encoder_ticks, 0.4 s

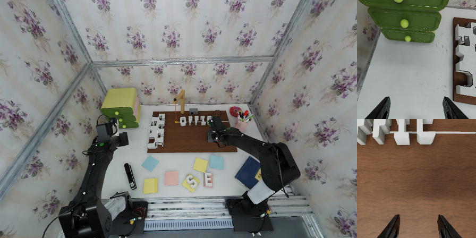R joints 24 94 59 -25 13 21, 374 -179 92, 55 -1 -84, -1 -100 1, 48. L joints 11 65 51 -31 2 2, 323 361 186, 70 10 -71, 14 -99 0, 68. Camera -124 35 866, 64 0 -77, -2 -100 -2
2316,3117,2724,1758,2199,2284,48,2172,2783,2627,1690,2065,2072,68

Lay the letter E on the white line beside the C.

2404,2999,2621,1738,2256,2377,47,2172,2783,2627,1690,2065,2072,68
